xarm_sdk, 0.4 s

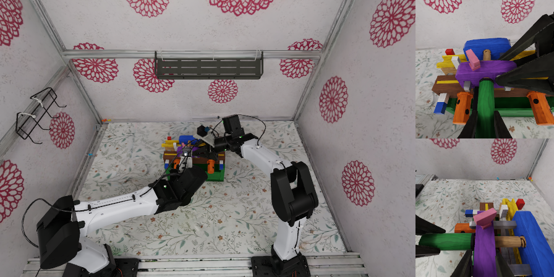R 379 -1 212, 5 93 -37, 100 -5 2, 26. L 316 29 203, 90 0 -43, -5 -99 -9, 20. Camera -117 -51 881, 64 0 -77, -1 -100 -1
right.set_servo_cartesian([379.2, -1.3, 211.6, 176.3, -68.1, 90.6])
right.set_gripper_position(243)
left.set_servo_cartesian([316.3, 28.6, 203.2, -167.8, -63.6, -13.6])
left.set_gripper_position(181)

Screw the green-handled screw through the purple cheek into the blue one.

right.set_servo_cartesian([379.0, -1.3, 211.7, 176.2, -68.2, 90.9])
right.set_gripper_position(310)
left.set_servo_cartesian([317.3, 28.2, 204.1, -168.2, -63.7, -13.3])
left.set_gripper_position(309)
